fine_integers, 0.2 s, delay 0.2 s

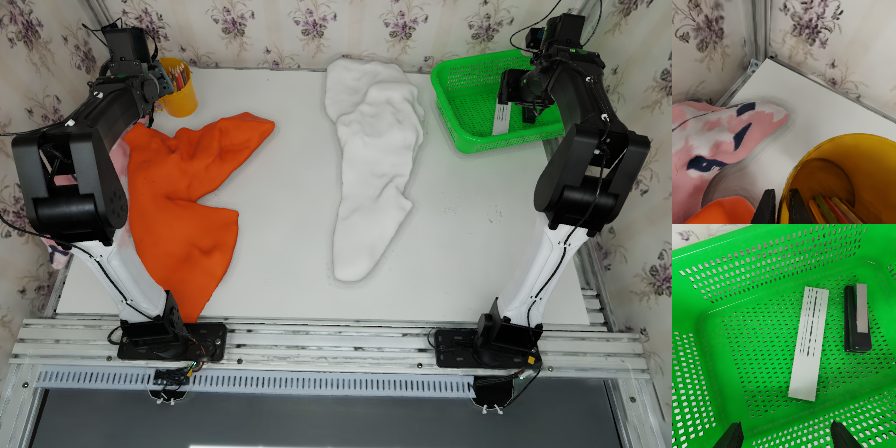R 532 -396 157, 56 -4 -83, -8 -100 -1, 51. L 519 414 180, 71 35 -61, 50 -86 10, 6. Camera -150 -3 839, 45 0 -89, 2 -100 1
53196,-39581,15658,29844,-1189,9179,5145,51873,41410,18021,-25838,-7641,-13098,639

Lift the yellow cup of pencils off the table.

49653,-35515,18185,30277,2071,9744,5064,49830,36930,20135,-27566,-4239,-14364,0
